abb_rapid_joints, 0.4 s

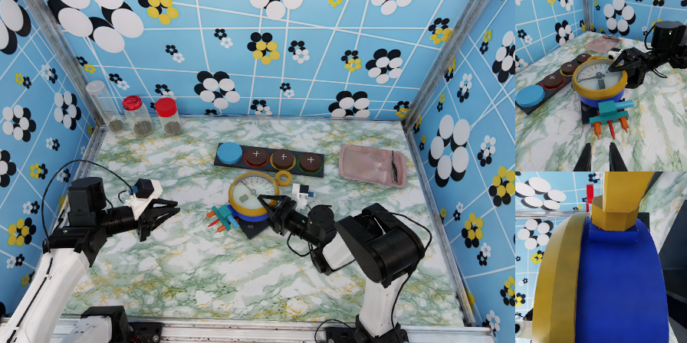R joints 28 110 25 80 -30 88, 326 -42 105, 54 84 -8, -5 -6 -100, 57. L joints 3 55 38 -21 59 34, 254 172 215, 44 -84 -33, -89 -46 0, 15. Camera -93 -31 884, 56 1 -83, 2 -100 1
T_ROB_R: MoveAbsJ [27.8,109.5,24.8,80.1,-29.7,88.0], vmax, fine, tool0;
T_ROB_R: g_MoveTo 57.4;
T_ROB_L: MoveAbsJ [2.7,55.1,37.7,-20.6,59.1,34.4], vmax, fine, tool0;
T_ROB_L: g_MoveTo 15.0;

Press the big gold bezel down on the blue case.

T_ROB_R: MoveAbsJ [27.7,109.5,24.7,80.8,-30.2,87.6], vmax, fine, tool0;
T_ROB_R: g_MoveTo 17.0;
T_ROB_L: g_MoveTo 15.2;
